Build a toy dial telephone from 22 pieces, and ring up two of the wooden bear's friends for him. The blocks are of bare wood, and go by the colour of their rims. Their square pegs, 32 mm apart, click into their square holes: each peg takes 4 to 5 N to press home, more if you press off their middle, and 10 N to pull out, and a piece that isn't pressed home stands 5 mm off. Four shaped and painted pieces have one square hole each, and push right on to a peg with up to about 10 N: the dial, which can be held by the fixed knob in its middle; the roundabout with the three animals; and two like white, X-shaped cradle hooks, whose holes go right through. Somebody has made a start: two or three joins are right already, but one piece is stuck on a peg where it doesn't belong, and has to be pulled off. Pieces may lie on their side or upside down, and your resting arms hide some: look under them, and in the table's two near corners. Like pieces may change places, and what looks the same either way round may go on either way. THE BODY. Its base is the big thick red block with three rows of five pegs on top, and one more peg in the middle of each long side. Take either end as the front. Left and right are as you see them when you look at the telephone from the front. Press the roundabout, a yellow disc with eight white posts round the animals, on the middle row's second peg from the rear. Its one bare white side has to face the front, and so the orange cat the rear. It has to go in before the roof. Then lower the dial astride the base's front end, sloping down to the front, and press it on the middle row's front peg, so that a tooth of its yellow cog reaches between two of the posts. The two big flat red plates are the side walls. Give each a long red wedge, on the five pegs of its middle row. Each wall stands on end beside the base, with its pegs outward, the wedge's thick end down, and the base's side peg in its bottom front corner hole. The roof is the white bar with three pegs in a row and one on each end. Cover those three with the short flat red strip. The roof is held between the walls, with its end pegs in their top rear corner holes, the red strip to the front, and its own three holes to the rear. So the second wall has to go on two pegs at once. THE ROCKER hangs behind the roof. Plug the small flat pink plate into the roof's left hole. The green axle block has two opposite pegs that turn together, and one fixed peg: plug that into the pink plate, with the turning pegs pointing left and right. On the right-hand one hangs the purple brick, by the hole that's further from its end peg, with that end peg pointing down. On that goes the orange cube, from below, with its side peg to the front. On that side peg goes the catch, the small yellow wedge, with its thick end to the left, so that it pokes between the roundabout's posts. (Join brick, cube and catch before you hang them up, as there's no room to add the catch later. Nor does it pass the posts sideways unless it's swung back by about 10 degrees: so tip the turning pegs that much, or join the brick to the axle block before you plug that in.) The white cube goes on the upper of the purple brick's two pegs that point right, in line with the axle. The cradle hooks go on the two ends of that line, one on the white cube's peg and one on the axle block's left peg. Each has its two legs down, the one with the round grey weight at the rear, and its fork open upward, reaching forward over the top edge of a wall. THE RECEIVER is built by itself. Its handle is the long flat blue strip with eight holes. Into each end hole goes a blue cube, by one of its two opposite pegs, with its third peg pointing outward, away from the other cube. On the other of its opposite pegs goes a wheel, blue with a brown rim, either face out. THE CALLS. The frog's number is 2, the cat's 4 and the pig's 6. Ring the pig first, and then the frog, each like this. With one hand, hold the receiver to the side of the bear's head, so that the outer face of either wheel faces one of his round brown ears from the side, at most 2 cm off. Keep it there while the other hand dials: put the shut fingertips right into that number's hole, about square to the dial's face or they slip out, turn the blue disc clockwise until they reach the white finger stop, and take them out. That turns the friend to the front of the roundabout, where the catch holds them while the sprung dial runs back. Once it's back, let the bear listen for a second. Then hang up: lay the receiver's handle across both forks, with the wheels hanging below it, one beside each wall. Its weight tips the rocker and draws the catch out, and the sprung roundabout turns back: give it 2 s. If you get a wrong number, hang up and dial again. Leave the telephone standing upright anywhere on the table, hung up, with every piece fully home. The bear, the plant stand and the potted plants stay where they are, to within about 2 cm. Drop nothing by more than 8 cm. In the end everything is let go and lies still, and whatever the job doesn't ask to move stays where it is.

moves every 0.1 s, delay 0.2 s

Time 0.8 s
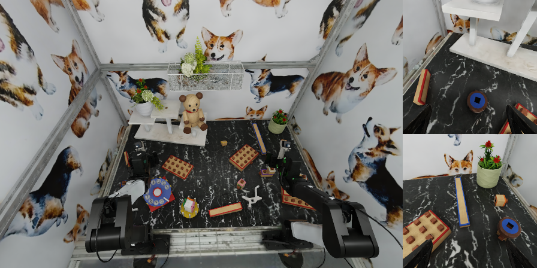C549 R601685383508541591600500491088 L430690384479546586597497526086

R488502477476489496488 L520500474477514502485
R488499473476488496491 L521497470477515502489
R487498467476488497485 L522494465477516501489
R487495463476487498489 L522491461478516500494
